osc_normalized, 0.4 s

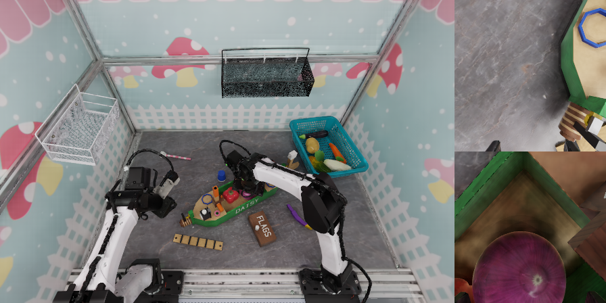R 331 -41 73, 21 -8 -97, -27 -96 2, 78. L 235 262 152, 41 -28 -87, -56 -83 0, 42. Camera -118 47 886, 63 0 -78, 0 -100 0

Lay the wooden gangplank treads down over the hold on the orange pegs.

[-0.163, 0.073, 0.238, 0.043, 0.028, 0.263, -0.67, 0.017, 0.063, -0.026, -0.004, -0.004, 0.066, 0.10]
